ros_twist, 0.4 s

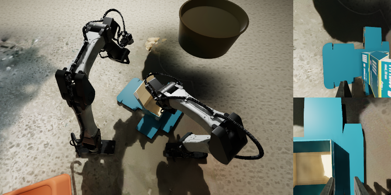R 201 -145 127, 35 -25 -90, -52 -85 3, 29. L 391 84 233, 18 -45 -88, -51 -80 31, 0. Camera -166 -41 842, 50 2 -87, 4 -100 0

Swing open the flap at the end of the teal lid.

right_twist: {linear: {x: -0.004, y: -0.006, z: -0.023}, angular: {x: -0.01, y: -0.02, z: -0.01}}
right_gripper: {position: 0.030}
left_twist: {linear: {x: 0.000, y: 0.000, z: 0.000}, angular: {x: 0.00, y: 0.00, z: 0.00}}
left_gripper: {position: 0.000}
